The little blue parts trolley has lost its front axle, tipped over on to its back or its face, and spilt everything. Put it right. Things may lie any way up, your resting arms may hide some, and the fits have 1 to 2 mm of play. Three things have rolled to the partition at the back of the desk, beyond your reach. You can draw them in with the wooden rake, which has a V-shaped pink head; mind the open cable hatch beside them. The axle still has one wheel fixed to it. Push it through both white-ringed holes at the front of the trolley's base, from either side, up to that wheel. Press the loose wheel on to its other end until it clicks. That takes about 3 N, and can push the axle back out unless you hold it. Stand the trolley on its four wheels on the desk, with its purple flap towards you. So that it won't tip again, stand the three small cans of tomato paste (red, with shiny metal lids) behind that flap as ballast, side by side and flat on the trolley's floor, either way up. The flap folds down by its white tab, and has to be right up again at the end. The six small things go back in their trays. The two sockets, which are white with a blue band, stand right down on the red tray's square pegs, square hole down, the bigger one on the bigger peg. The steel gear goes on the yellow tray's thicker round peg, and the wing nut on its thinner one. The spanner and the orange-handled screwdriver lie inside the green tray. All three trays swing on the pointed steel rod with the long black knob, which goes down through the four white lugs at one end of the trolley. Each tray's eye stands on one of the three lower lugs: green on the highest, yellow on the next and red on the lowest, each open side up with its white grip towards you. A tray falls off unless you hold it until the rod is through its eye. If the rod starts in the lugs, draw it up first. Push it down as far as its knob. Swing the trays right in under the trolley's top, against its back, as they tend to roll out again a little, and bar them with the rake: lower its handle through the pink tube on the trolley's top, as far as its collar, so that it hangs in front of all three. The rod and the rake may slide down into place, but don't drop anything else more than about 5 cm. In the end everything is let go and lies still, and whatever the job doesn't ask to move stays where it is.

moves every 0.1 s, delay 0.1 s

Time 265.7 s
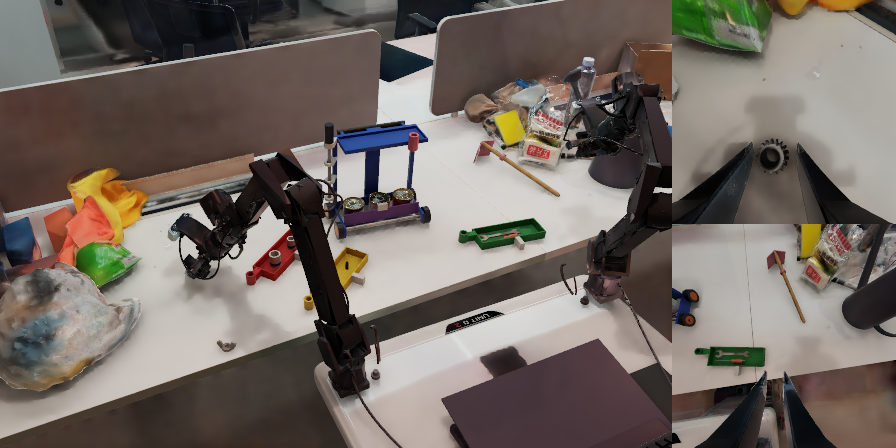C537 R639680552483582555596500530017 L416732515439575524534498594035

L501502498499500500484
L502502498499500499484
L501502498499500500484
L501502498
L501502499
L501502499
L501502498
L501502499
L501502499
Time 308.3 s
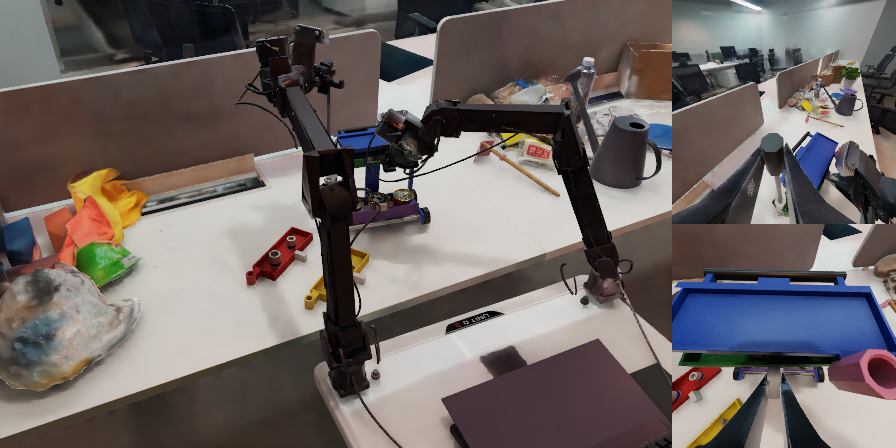C537 R528684552477566572595501530012 L496631561555517582583501444020

R496505510
R496504507
R497504504
R498504501 L499506501
R497506498 L499512501
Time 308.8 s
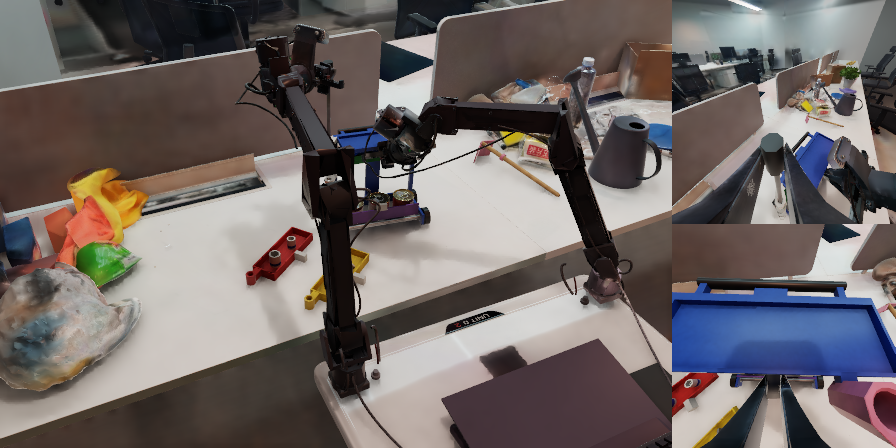C537 R528684555477566572596501529012 L496631561555517582583501444020

R497506499 L499517501
R498505500 L499516501
R499504500 L499513500
R500502500 L499505499
R500502500 L499503499
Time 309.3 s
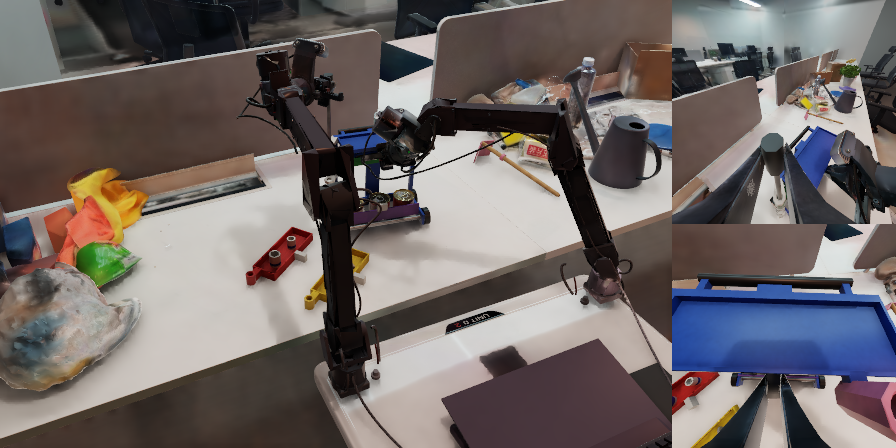C537 R527685555477566571595501530012 L496638561556517581582499443020

L499504500
L499506500
L499507500
L499507500
L499505500
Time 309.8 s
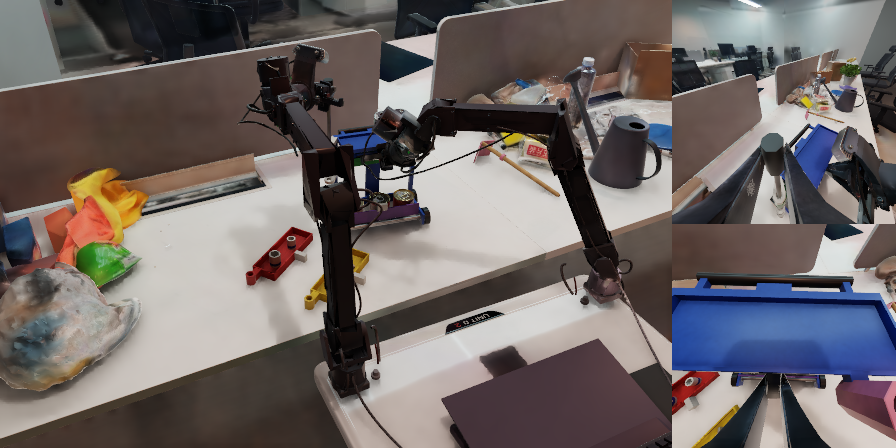C537 R527685555477566571595501530012 L496642561556517581582500443020

L499502499
hold
L499498499
hold
L499498499
hold
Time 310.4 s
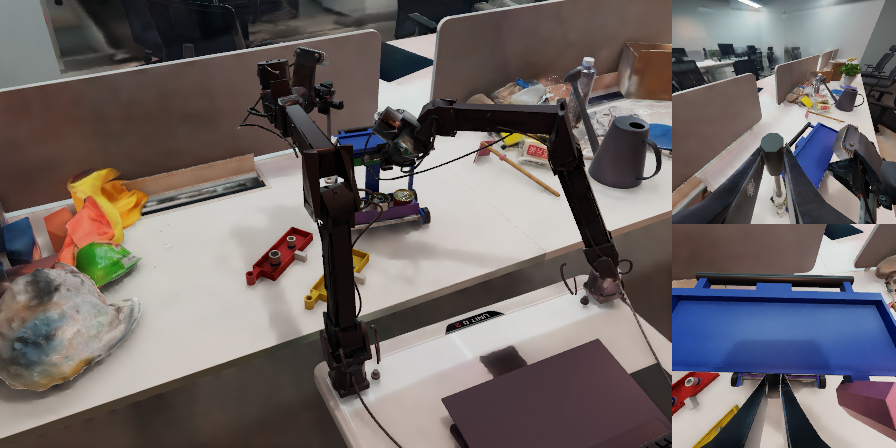C537 R527686555477566571595501530012 L496642561556517581582500443020

hold
hold
hold
R500500500500500500523
R500500501500500500523
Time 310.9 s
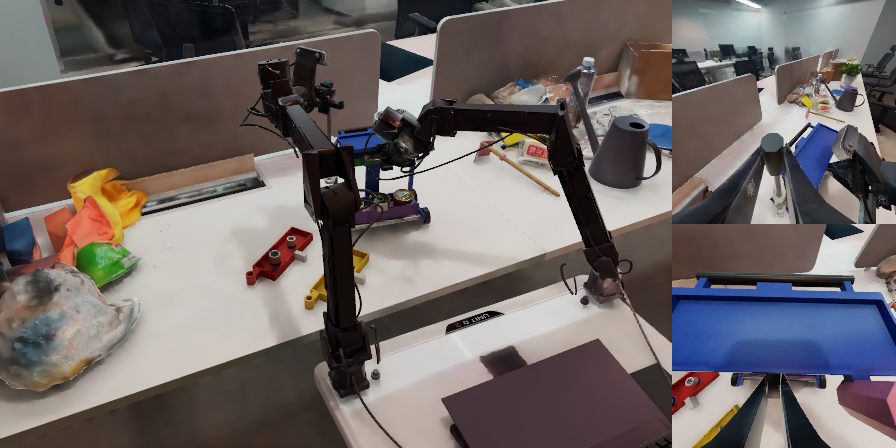C537 R527686555477566571595501530015 L496642561555517581583500444020

R504490489500500500518
R508480477
R507485465501494501500
R506493461503490503500
R502501473502491502500
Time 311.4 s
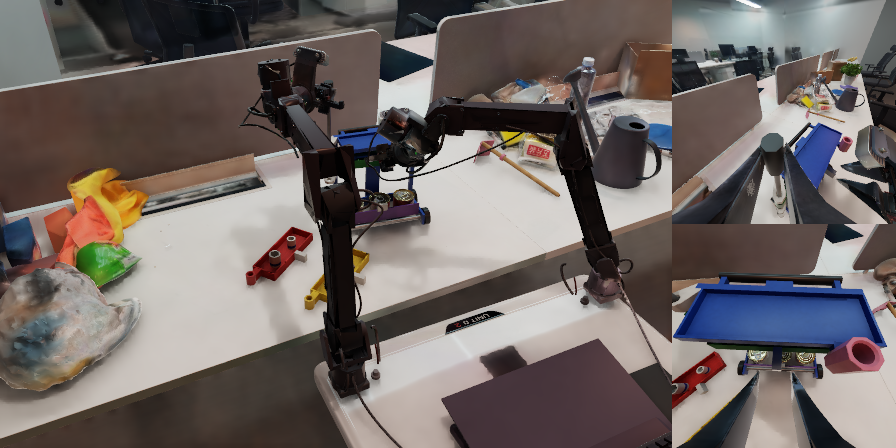C537 R530682544472565571594502535033 L496642561555517581583500444020

R496508476503490502500
R494515474503489503500
R492519468504486504500
R493509478503490503500
R492508480503491504500
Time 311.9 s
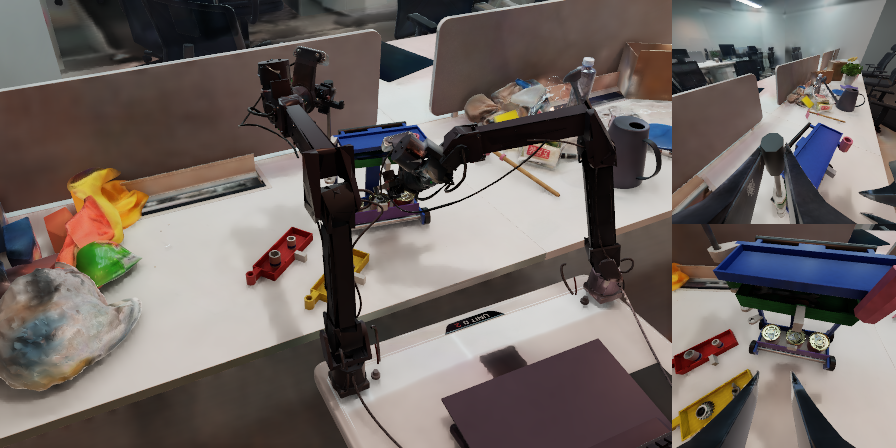C537 R528689532459561568587502550033 L496642561555517582583500444020

R492514476503489504500
R491521469503486503500
R492513477502490503500
R491512478502489504500
R490516474502488504500
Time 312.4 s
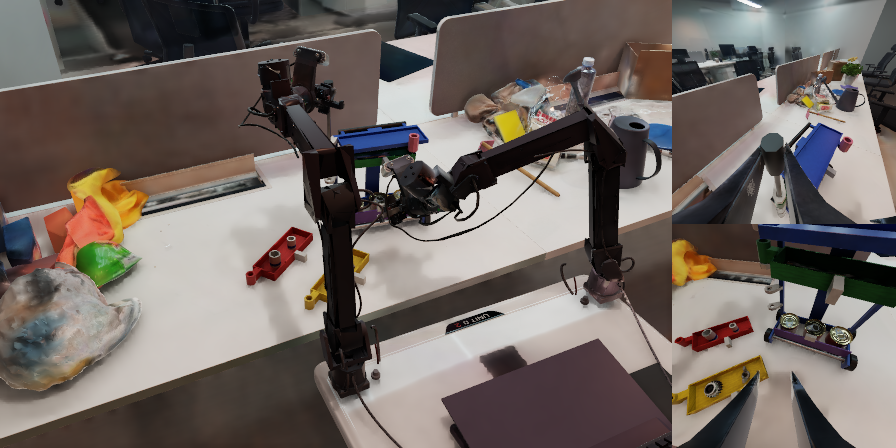C537 R526697523447555565579502562033 L496642561555517582583500444020

R489522468503485503500
R490514476501489503500
R489517478502488503505
R489521475502487503505
R489525471502486502500
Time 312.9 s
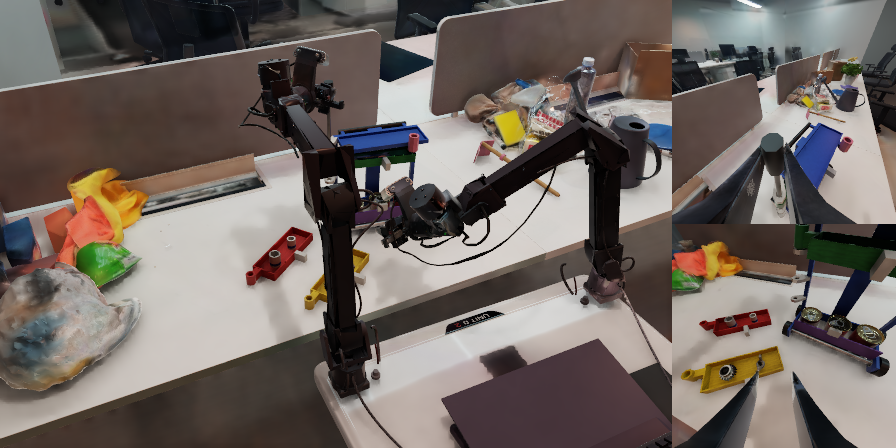C537 R523706513435549557567502574037 L496642561555517582583500444020

R490517477502488502500
R490513483502490503500
R491513485501491503500
R492514486501491502500
R493511488501492501500
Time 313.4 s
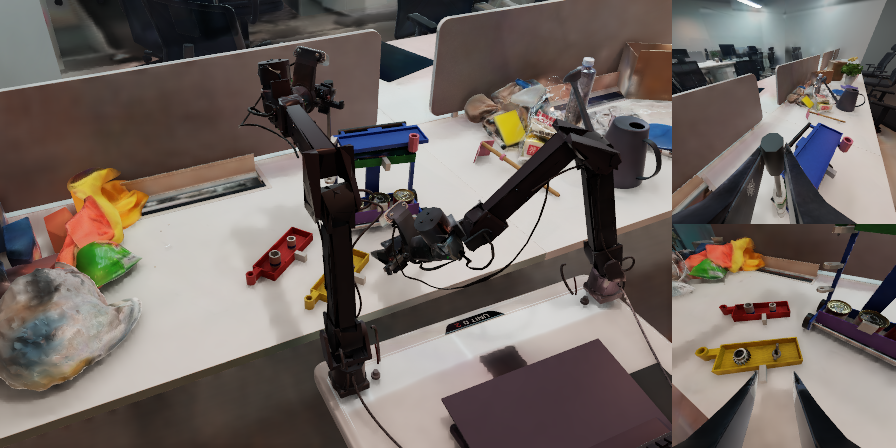C537 R520714506427545550557501582037 L496642561555517582583500444020

R493508489500493501500
R494508489500493501500
R495508490500493501500
R496508490500494500500
R495507491500494500500
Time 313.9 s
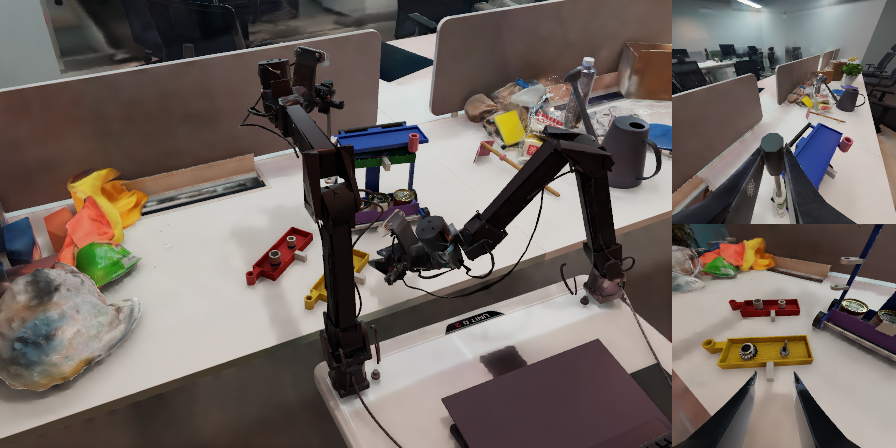C537 R518717504423544546552500586037 L496642561555517582583500444020

R496506491500495500500
R497505493500496500500
R498503494499497500500
R498502495499497500500
R499502495499497500500
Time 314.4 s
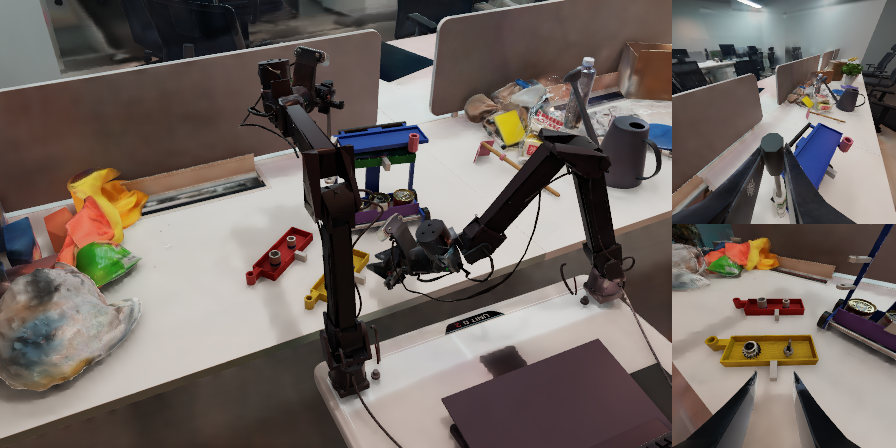C537 R517718503422543545550499587037 L496642561555517582583500444020

R499502495499497500500
R499502495499497500500
R498501496
R499501498
hold
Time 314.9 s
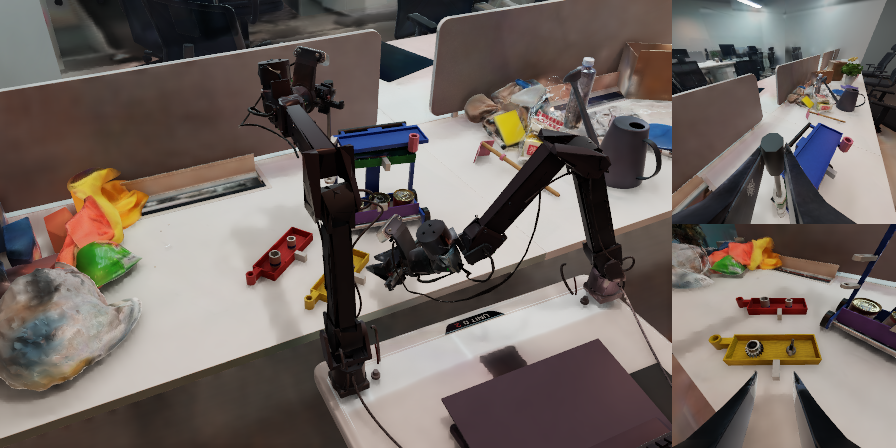C537 R517718502421543543548500588037 L496642561555517582583500444020

hold
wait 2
R494511503
R489520505
R490518506
R491511505
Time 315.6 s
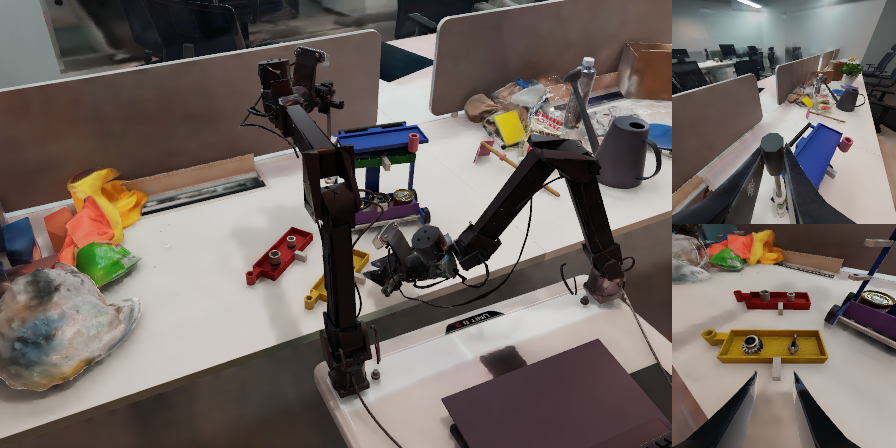C537 R515725503421545543547499588037 L496642561555517582583500444020

R490508504
R491510505
R492509505
R494505504
R495503503
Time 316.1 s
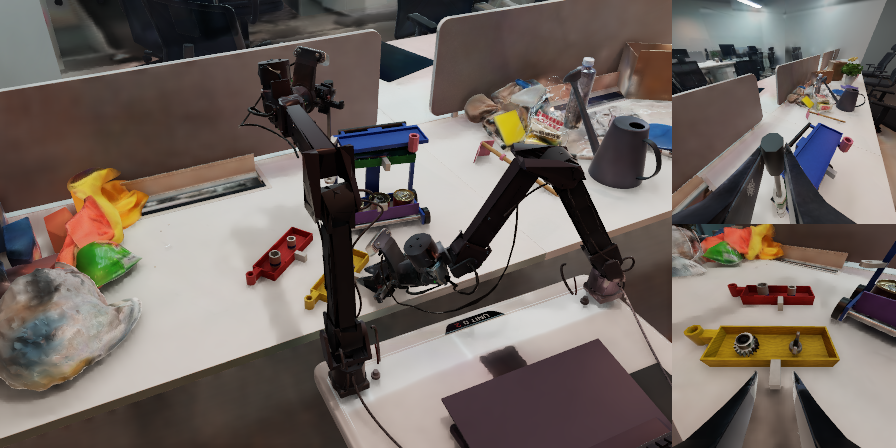C537 R512730504421544543547500588037 L496642561555517582583500444020

R495503503
R494504503
R495505503
R496504503
R497501502
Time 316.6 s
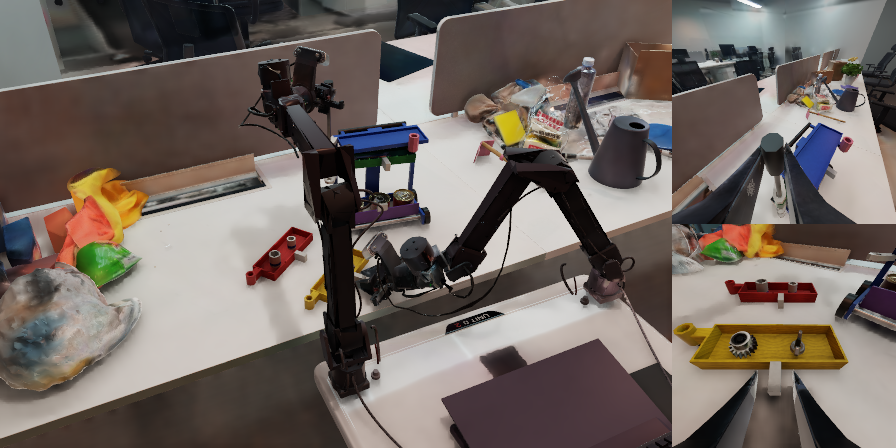C537 R510733505421544542547500588037 L496642561555517582583500444020

R498499502
R498498501500500500462
R498498501500500500462
R499499501500500500476
R500499501500500500489
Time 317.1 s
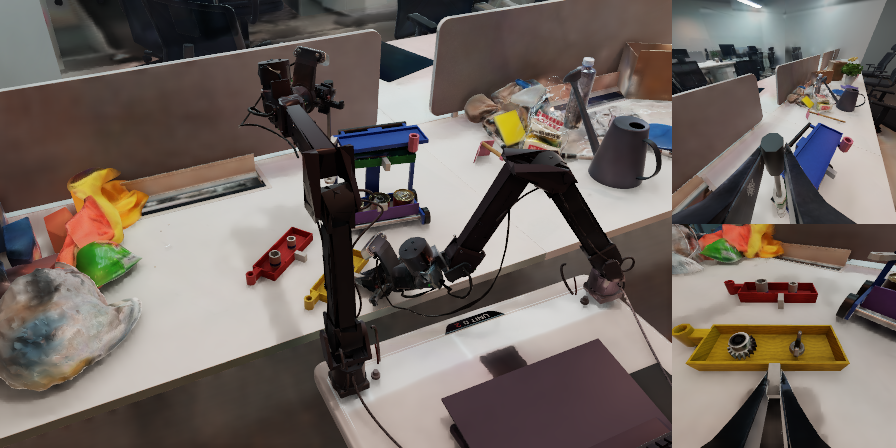C537 R510733505421544542547500588012 L496642561555517582583500444020

R500500501500500500489
R500500501500500500489
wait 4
R500488501
R501477501500502500490
R506467511500509501490
R510458520500517503490
R515457530500522504490
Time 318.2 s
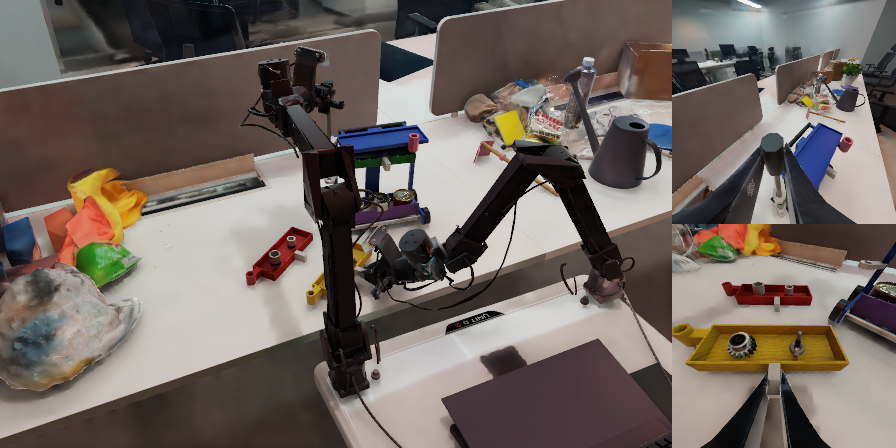C537 R512725508425546548553498585012 L496642561555517582583500444020

R518459535500524503490
R520463539501524503490
R521464539501524503490
R521464540501523503490
R522464540501523503490
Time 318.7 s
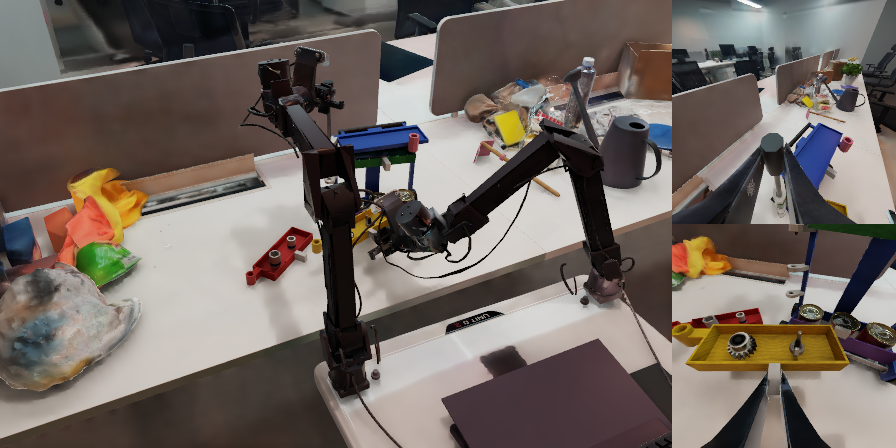C537 R520711524445546570578499563012 L496642561555517582583500444020

R522465541501524503490
R522467541502524502490
R517475533502519502490
R512482523503514502490
R507487514503510502490
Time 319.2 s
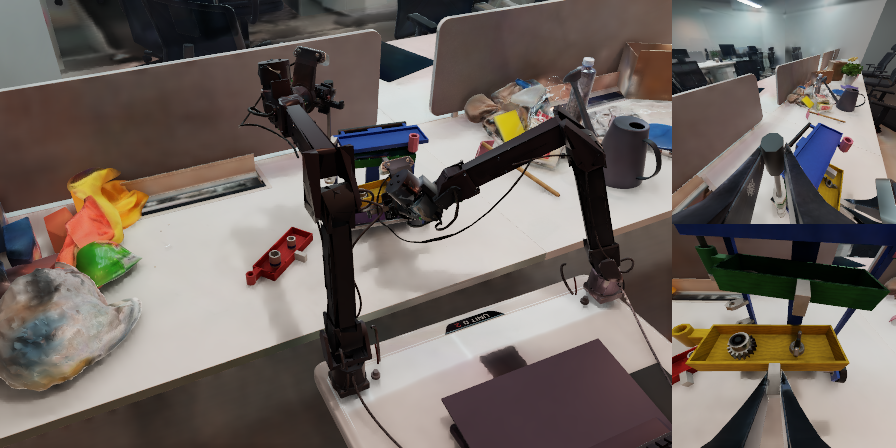C537 R528700540466546582592500539012 L496642561555517582583500444020

R505489512503508502490
R505490512503508502490
R505489511503508502490
R505489510503507501490
R505489510504507501490
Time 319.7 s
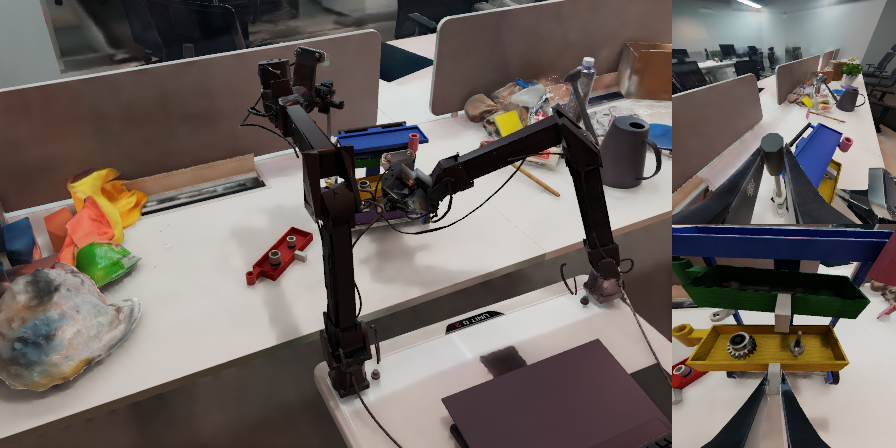C537 R528699544471547584595500532012 L496642561555517582583500444020

R504490510504507501490
R504491507504505501490
R503492504504504502490
R503492503504504502490
R503491503504503502490
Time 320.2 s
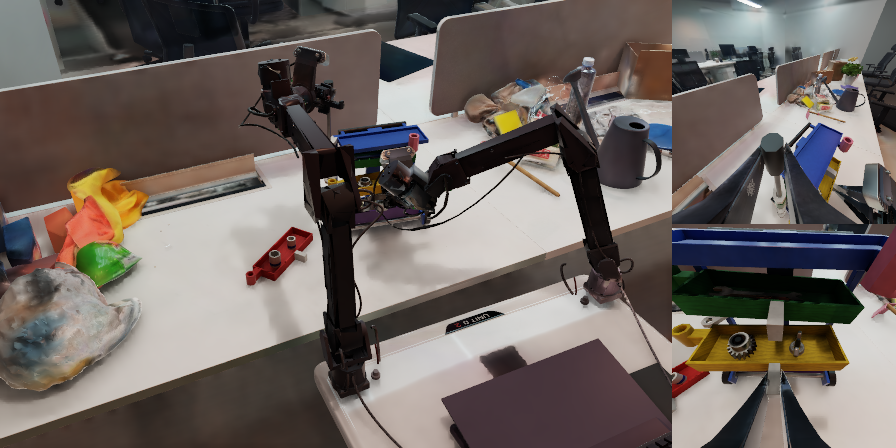C537 R529699545474547585596500529012 L496642561555517582583500444020

R503492503504503501490
R503492503504503501490
R502492502503503501490
R500495501
R500497500
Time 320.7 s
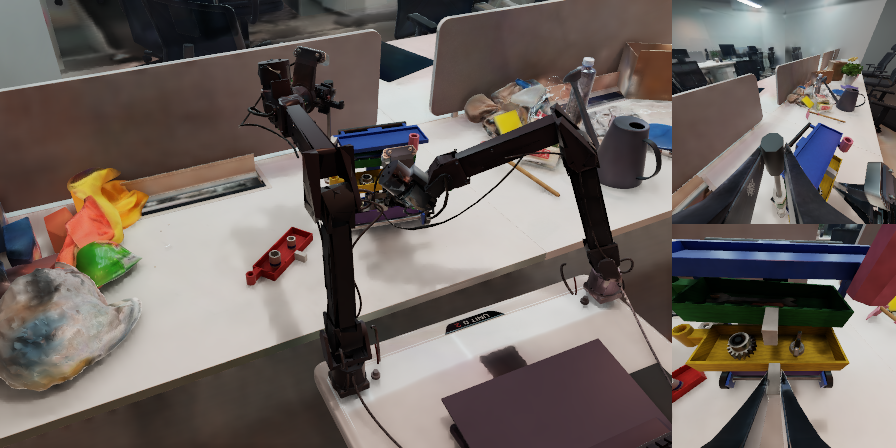C537 R529697546476544587596500527012 L496642561555517582583500444020

hold
hold
hold
R496500510501499500490
R492501519
R491502522
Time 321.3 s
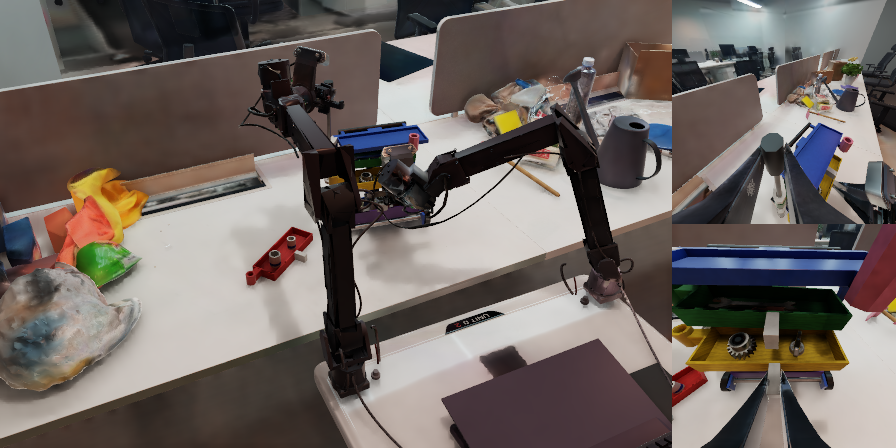C537 R528696549476542588596499527012 L496642561555517582583500444020

R492503520
R493502511
R492501501498497502490
R494501498498497502490 L500504501499500500490
R495501498 L500508501498500500490
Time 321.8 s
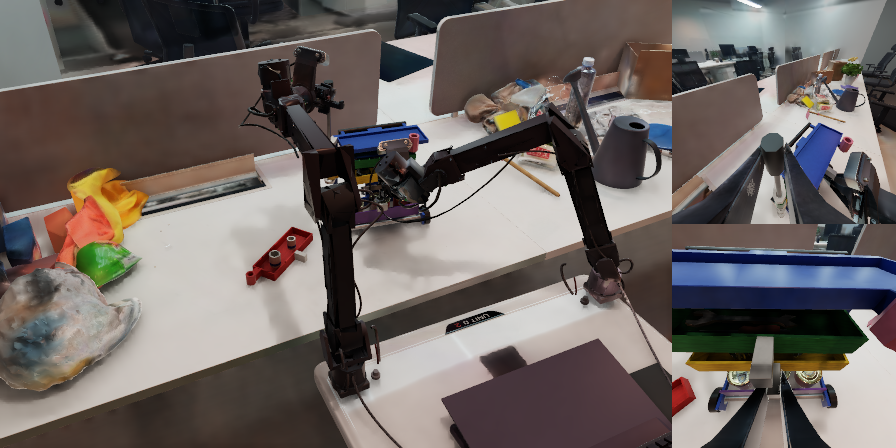C537 R528697555477542588597499526012 L496642561555517582583500444020

R496501498 L500513500
R496502498 L499518501
R498501499 L499520501
L499520500
L499520500
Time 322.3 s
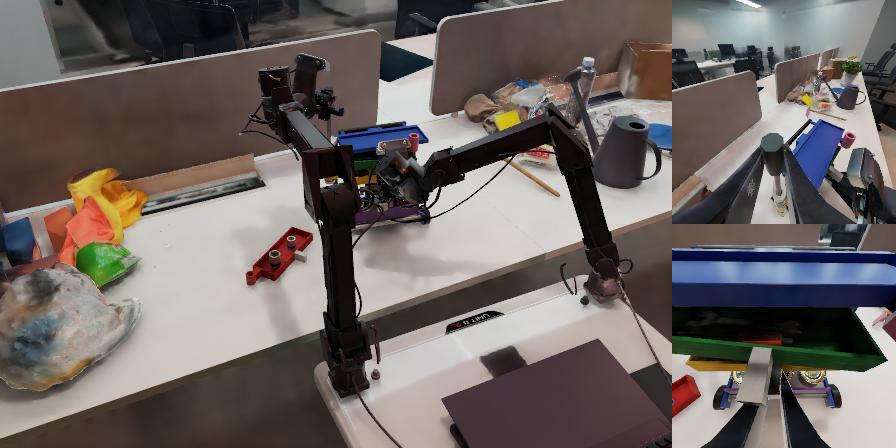C537 R527698554475543587596500527012 L496647561556517581582501443020

L499520501
L499520501497499499490
L499519501497499500490
L498515501
R500499500 L498511500
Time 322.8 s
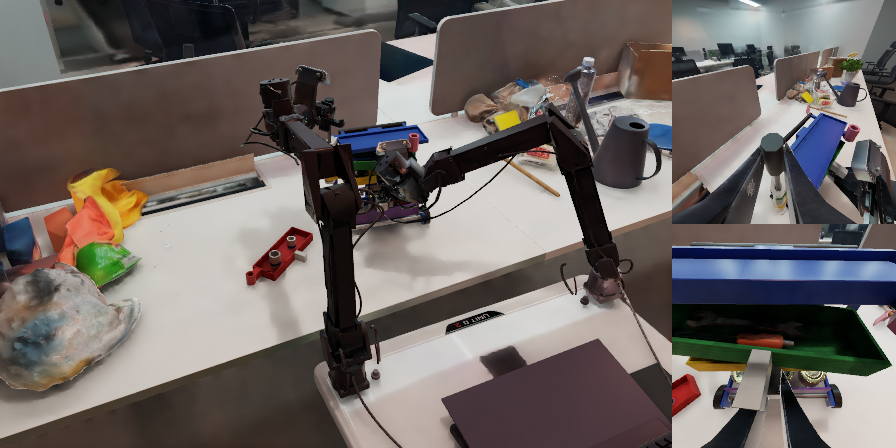C537 R527698554475543587596501528012 L497653561556517581582501443020

R499499500 L499509500497499499490
R500499501 L499509501497499499490
R501499502 L499508501
R502499503 L499507500
R503500503 L499507500
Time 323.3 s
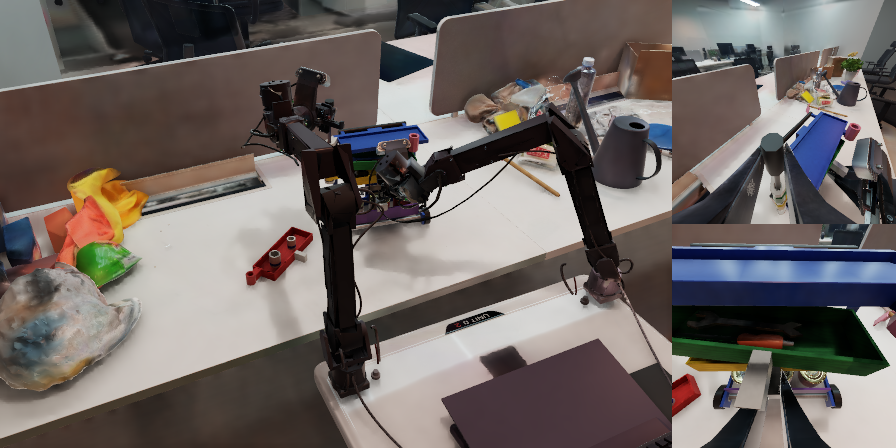C537 R527698554474543586596501528012 L497653561556517581582501443020

R504500503 L499506500
R504499503 L499505500
R505499502 L499505500
R505499500 L499505500
R505499499 L500504500
